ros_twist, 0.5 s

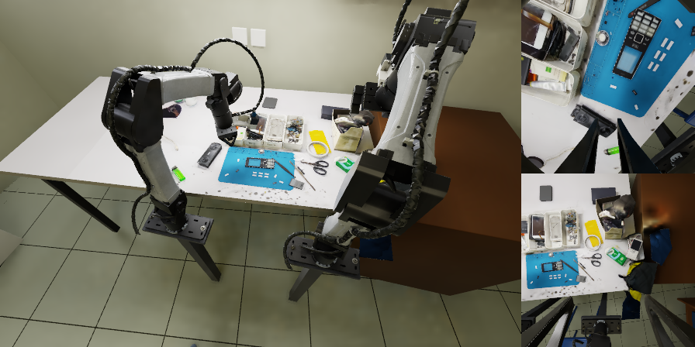R 271 -274 312, 47 1 -88, 0 -100 -1, 93. L 307 137 107, 10 -8 -99, -89 -45 -5, 26. Camera -231 -95 654, 60 13 -79, 22 -98 0

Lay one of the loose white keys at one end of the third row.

right_twist: {linear: {x: 0.000, y: 0.000, z: 0.000}, angular: {x: 0.00, y: 0.00, z: 0.00}}
right_gripper: {position: 0.093}
left_twist: {linear: {x: 0.005, y: -0.027, z: -0.089}, angular: {x: 0.09, y: 0.05, z: -0.23}}
left_gripper: {position: 0.026}
